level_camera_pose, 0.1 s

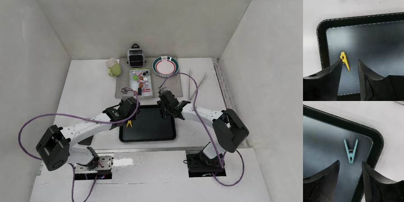R 91 899 448, -21 80 56, 93 0 36, 40. L -111 852 412, 9 71 69, 100 -6 -7, 26. Camera 969, 1 87 50, 100 -1 0
R523725362479580556593500536040 L472713353509571569600494493026

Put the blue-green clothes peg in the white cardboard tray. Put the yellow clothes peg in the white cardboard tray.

R523725362478580556593500536039 L468722349499575566600502499026
